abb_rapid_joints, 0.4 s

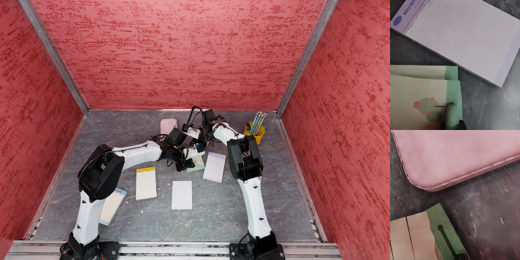R joints 18 138 108 -37 -32 -51, 489 -59 28, 14 58 -80, 97 -25 -1, 0. L joints -39 123 86 -24 22 29, 355 -62 51, 11 -58 -81, -96 -26 6, 8. Camera -118 -63 884, 63 -1 -77, 1 -100 2
T_ROB_R: MoveAbsJ [17.9,137.8,107.5,-37.2,-32.3,-51.2], vmax, fine, tool0;
T_ROB_R: g_MoveTo 0.0;
T_ROB_L: MoveAbsJ [-38.6,123.0,86.5,-24.0,22.5,29.1], vmax, fine, tool0;
T_ROB_L: g_MoveTo 8.5;

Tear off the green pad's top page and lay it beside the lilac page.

T_ROB_R: MoveAbsJ [17.9,138.2,106.7,-38.3,-30.3,-51.5], vmax, fine, tool0;
T_ROB_L: MoveAbsJ [-35.9,112.6,85.4,-28.7,25.1,32.0], vmax, fine, tool0;
T_ROB_L: g_MoveTo 0.0;
